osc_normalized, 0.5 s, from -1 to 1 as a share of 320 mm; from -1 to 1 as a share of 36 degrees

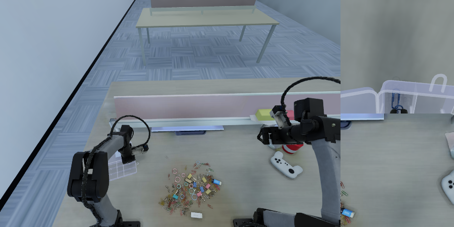R 272 -352 308, 48 0 -88, 0 -100 0, 93. L 324 299 31, 6 2 -100, -94 -34 -7, 5. Camera -70 63 839, 68 0 -73, -2 -100 -2

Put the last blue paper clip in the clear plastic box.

[0.000, 0.000, 0.000, 0.000, 0.000, 0.000, -1.00, -0.003, 0.000, -0.021, -0.010, 0.032, 0.011, 1.00]
